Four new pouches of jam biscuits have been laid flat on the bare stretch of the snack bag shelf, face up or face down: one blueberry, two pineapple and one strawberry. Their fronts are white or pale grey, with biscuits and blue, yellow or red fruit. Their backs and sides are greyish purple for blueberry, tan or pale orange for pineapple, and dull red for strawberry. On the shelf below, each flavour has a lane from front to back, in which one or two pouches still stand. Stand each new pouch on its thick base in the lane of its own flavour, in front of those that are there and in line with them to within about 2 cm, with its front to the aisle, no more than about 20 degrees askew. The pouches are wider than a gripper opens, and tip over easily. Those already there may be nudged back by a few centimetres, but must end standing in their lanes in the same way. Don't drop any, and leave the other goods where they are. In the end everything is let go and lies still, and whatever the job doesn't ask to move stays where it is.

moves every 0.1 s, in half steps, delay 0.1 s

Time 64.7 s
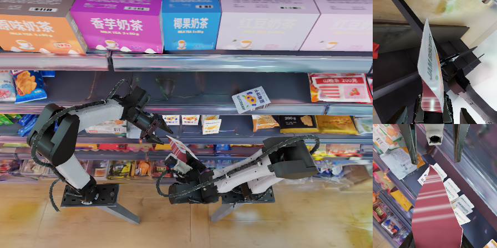C561 R503697324470541586565443550042 L486694341579553467562439550057

R504504499506500494490 L495496486491500503500
R504500502 L496496490494500503500
R503498503 L499494493
R503496503 L500494497
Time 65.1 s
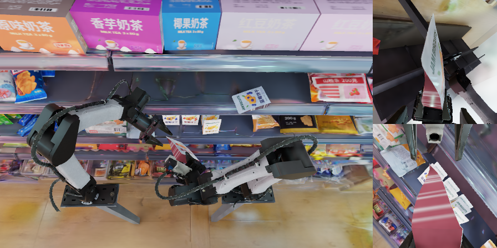C561 R503698324470541586563440550042 L485694339578553465563443553057

R503498503 L501494499
R503498503 L501494501
L501494501
L501494501
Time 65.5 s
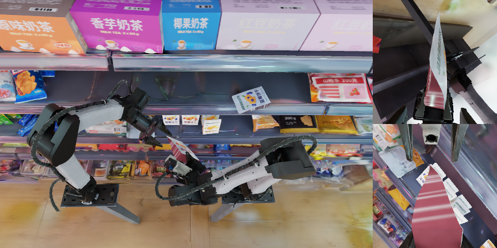C561 R503698324470540587563440549042 L485694338577553465563444553057

L501494501
L500494503
L500496503
L500498503
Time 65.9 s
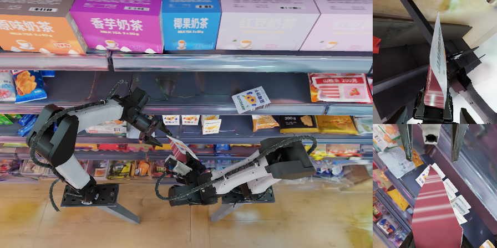C561 R503698324470539587563440548042 L485694338577553465563443553057

L501500501
hold
hold
hold
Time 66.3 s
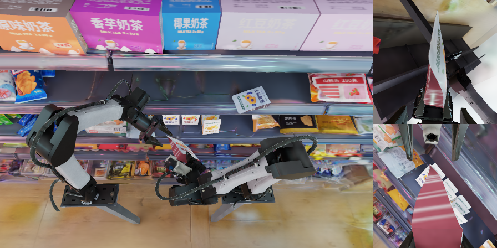C561 R503698324470539587563440548042 L485694338577553465563443553057

hold
L508510500499498496500
L517518498499498493500
L527532494500496494500
L531548489
L536552482
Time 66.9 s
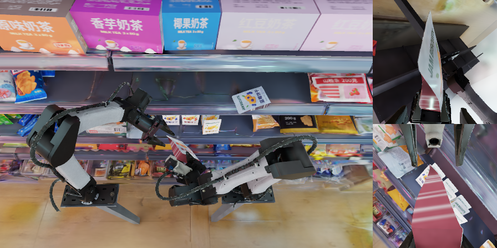C561 R503698324470539587563440548042 L488695338579551466561440552057

L539554482497496503500
L530556479494496506493
L520556483494496508493
L507548493496496510486
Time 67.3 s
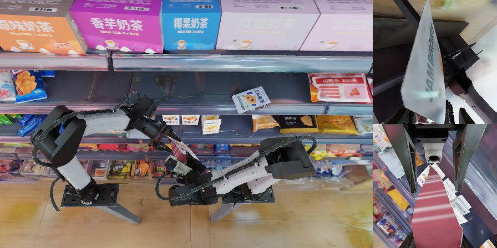C561 R503698324470539587563440548042 L495698334580549465560439552052

L499542499496496510486
L499528501497498506486
L501516504498500504486
R499500499497500500519 L500516506498498504486
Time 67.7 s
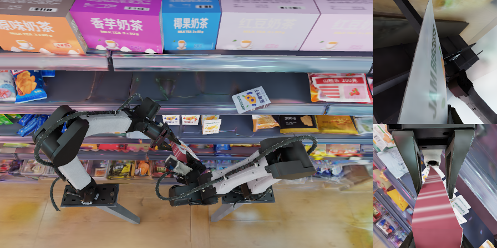C561 R503698324471538588564439548042 L496699333580549465560440553032

R497502497497500500519 L500516508500498503486
R506500497497502500521 L500516508500498503486
R513498496500504500508 L500516508500498503486
R523492486500506500500 L503514511506500500493
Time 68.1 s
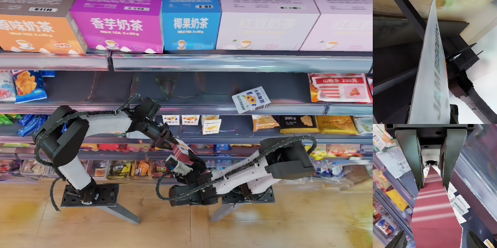C561 R504698324471538588564439547064 L496699333580549465560440553025

R529484475500506500500 L505514517510500499493
R525480460494506500500 L507536519524504496493
R522482451490504498500 L509558521537508492490
R529482472477510502500 L512592527557514487490
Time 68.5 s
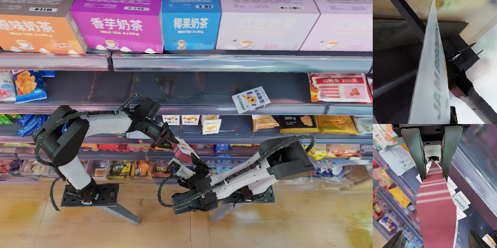C561 R505696319471540587565442549066 L497700335581549466559436549025

R540484498465516503500 L512622527572518486490
R560496537449526513500 L511636531584522484490
R571504560439532520500 L513632540592524481490
R575510567439530525500 L514616553598524481490
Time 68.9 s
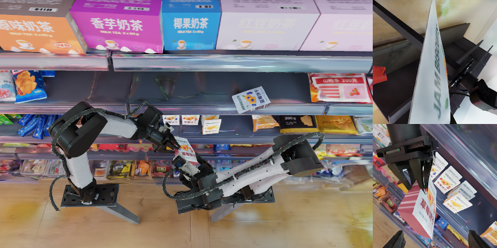C561 R511692321475552582575457550066 L498717336580553473559423524025

R567516558440524524500 L516602560602522480490
R548512545448516527500 L518580577607520478490
R537510539453510529500 L522566592611518477490
R530510532460506530500 L519556592611518480490
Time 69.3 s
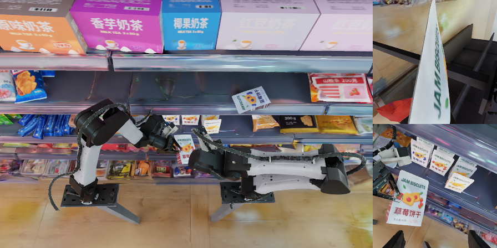C561 R525691334482568571591485538066 L499733343582555486553417483025

R526506530464504532500 L518548594611516483490
R518490530472500538500 L512538591612514484490
R511474534479498542500 L508534586611514486490
R511472534485496542505 L505530584609514487490
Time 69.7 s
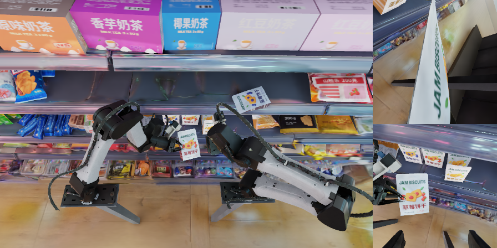C561 R535690342480575563597506523066 L502743353586552501543430442024

R508472534488494542505 L504524582608514488490
R509474538489494544500 L501522576605516488490
R509474541490494545500 L498520568601520490490
R513470546495494547500 L493530568591522496490
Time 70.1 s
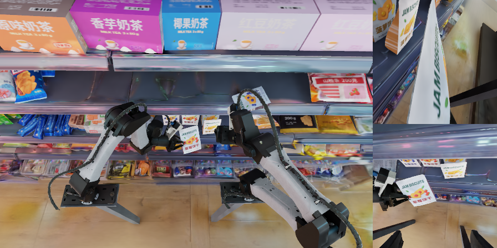C561 R544690349475577559597524509070 L504749364589543514532461414024

R516464548499494551500 L487540568581522503490
R523456550506494555500 L487532565564518506490
R529450553511496558500 L486524555549514505490
R540448556515496565500 L485522528530510505490
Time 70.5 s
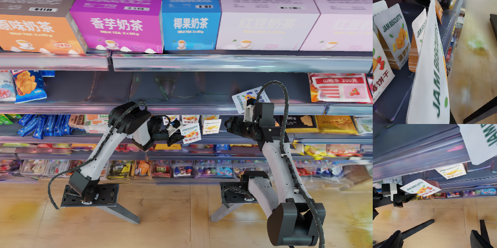C561 R554691356466576556589545494070 L504752376591536520524494403024

R550446558520498570500 L486524508515506505490
R565446557521502577500 L488528490507504504490
R574446554525504581500 L490528484501502504490
R584448550529508580500 L492528486
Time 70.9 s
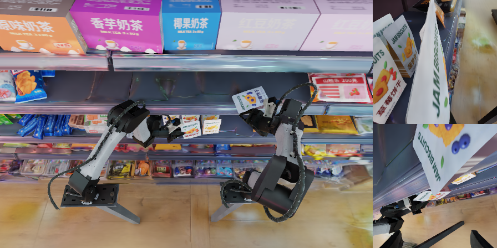C561 R569691363451564560567571479070 L504751380591535521521504402024

R588454546531512576500 L489528486
R566462534527508557500 L488526490
R545468526523504542500 L488526490
R515464516522500526500 L488526490
